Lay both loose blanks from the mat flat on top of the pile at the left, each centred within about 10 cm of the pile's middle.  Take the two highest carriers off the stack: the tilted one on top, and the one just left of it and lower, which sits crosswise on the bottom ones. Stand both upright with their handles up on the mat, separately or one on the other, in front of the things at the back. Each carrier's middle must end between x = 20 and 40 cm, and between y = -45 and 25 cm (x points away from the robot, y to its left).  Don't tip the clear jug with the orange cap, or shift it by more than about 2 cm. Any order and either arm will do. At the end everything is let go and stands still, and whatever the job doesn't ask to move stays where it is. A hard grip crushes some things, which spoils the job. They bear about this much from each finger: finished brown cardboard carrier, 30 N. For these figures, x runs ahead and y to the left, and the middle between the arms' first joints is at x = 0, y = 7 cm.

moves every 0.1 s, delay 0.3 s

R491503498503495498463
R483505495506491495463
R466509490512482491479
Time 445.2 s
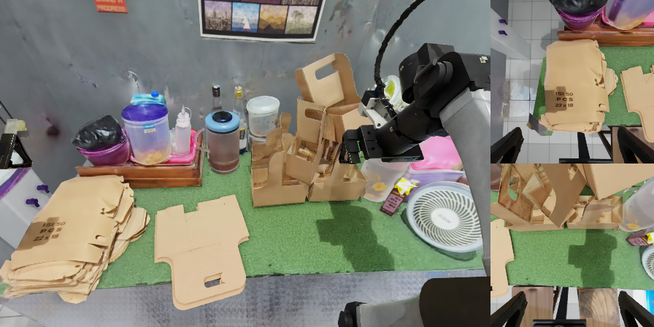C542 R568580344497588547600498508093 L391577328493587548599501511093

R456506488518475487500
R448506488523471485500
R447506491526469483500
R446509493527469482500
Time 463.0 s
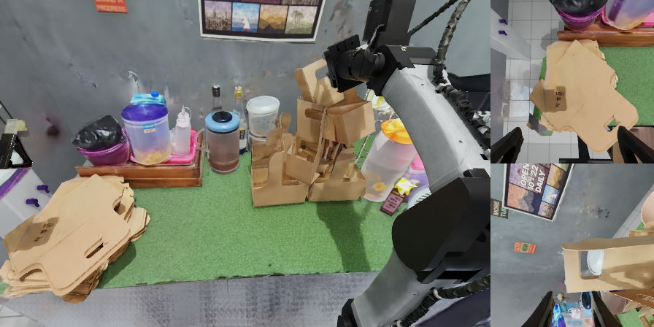C542 R556547399485532593541588477039 L391577328493587548599501511093

R501499499
hold
hold
hold
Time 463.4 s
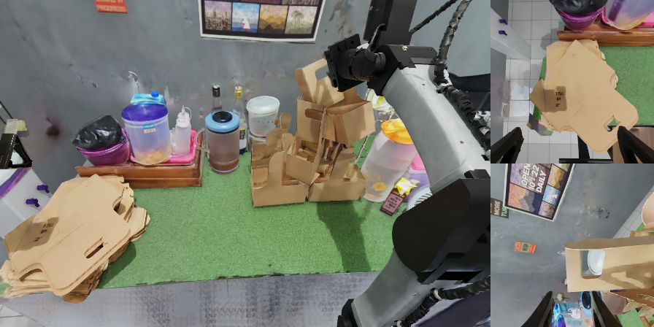C542 R556547398485531594542588477039 L391577328493587548599501511093

R501502508501500499500
R501504516501501498500
R501506524
R500511532501501498500
R499519535
R497523534497500499500
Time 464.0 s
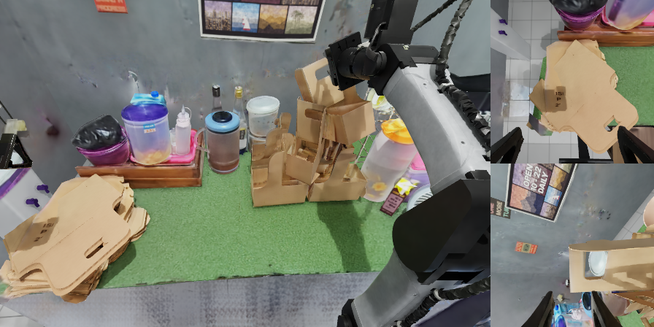C542 R556544399486529595542588480039 L391577328493587548599501511093

R496520531
R495516528
R495514520
R494513514
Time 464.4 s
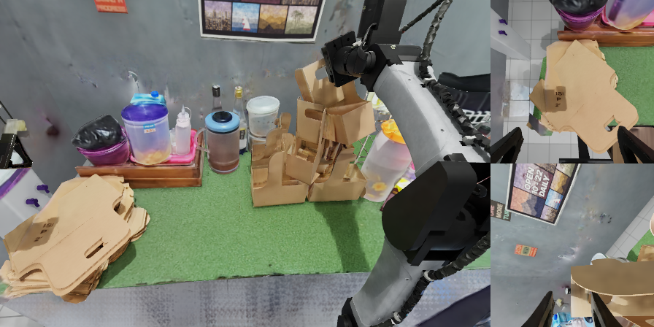C542 R556547408487529595543588479039 L391577328493587548599501511093

R495512510498499500477
R495512509498499500477
R495512509498499500487
R495512509
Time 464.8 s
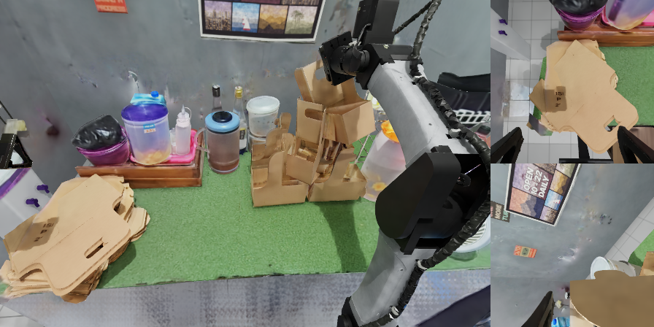C542 R556548411487529595543588479030 L391577328493587548599501511093

R495511508
R497508506
R501492501500500500506
R506480497
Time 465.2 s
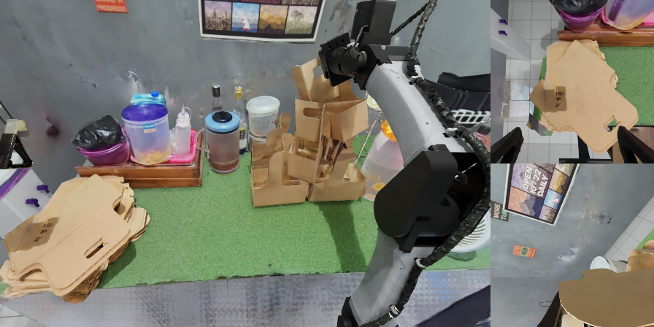C542 R556549412487530595543588479021 L391577328493587548599501511093

R517466483
R527460469500500500500
R531454457505500501500
R532450451510500502500
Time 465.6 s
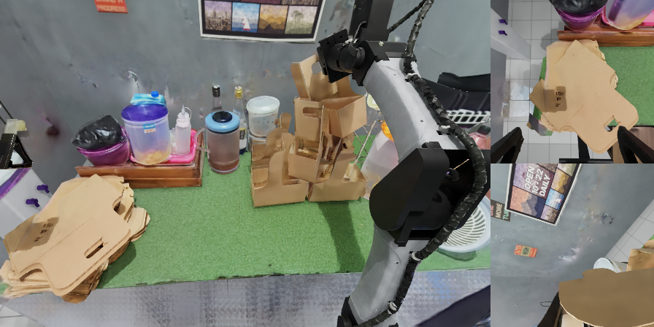C542 R555543413486527595543588482021 L391577328493587548599501511093

R522442447515498503500
R515433447520497503500
R509441458520497503500
R506455470516497503500
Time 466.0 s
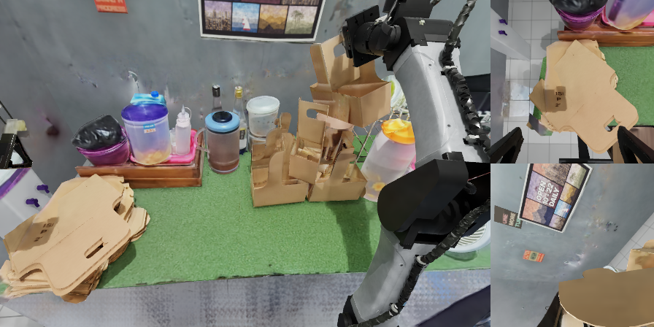C542 R567530402489520597542590487021 L391577328493587548599501511093

R503476483509497502500
R501489491504497502500
R500496493502498502500
R500497494
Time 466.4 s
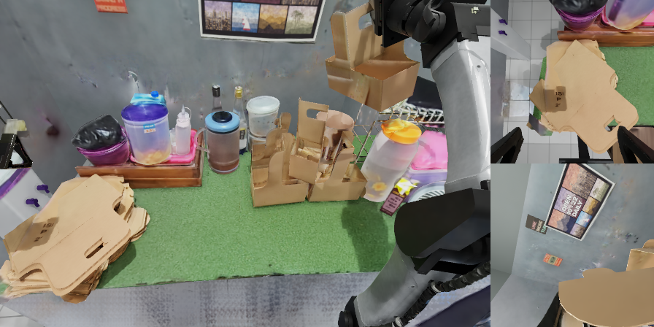C542 R570514393488502599541591503021 L391577328493587548599501511093

R501497494
R501496492
R501495492
R500494492
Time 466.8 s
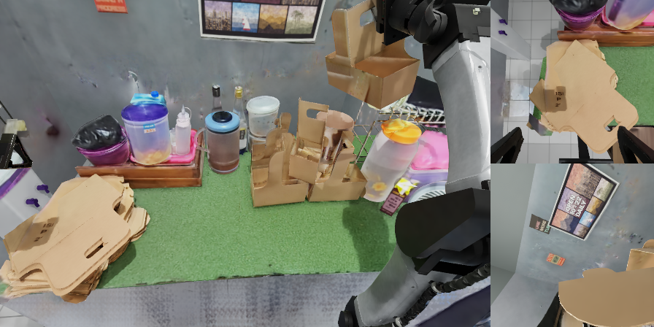C542 R569514393486501599540591505021 L391577328493587548599501511093

R499494495
R500497498
hold
R501502502
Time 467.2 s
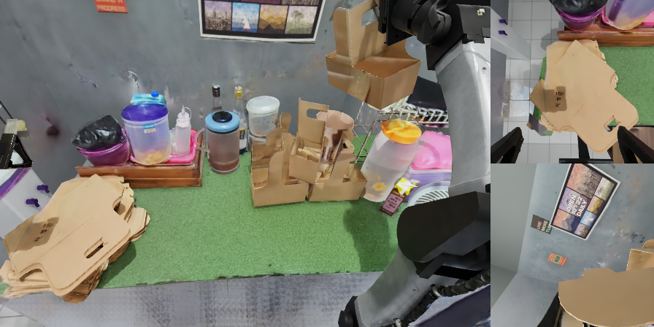C542 R570512391486499599539592506021 L391577328493587548599501511093

R501502502
R501502502
R500502502
R500502501
R501502501
R500502501
R500502501
R489502496499499501500
R479502490498498501500
R460502478497496502500
R443499467496494504500
R431497457496493505500
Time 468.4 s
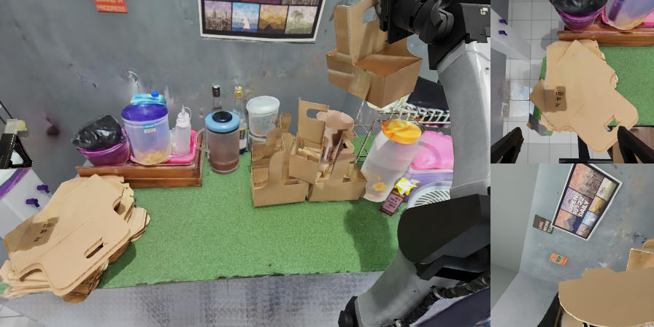C542 R569512390485499599539592506021 L391577328493587548599501511093

R430497454496494505500
R431503456494495505500
R434509460492497505500
R436514464491498505500
